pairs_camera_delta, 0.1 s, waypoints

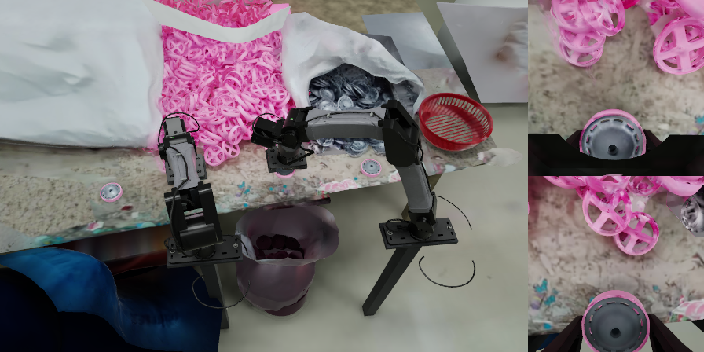R 61 -30 1221, -4 30 95, 99 -11 8, 64. L -223 1 1210, -7 29 96, 98 -15 11, 64. Camera 1064, 0 -58 -81

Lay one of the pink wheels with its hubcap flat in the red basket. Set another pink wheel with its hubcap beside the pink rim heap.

R: position x=+55 y=-25 z=-7 rotation rx=+0.6 ry=+1.5 rz=+1.7 grip=-11 | L: position x=+30 y=-14 z=-20 rotation rx=-0.1 ry=-0.9 rz=-1.5 grip=-10
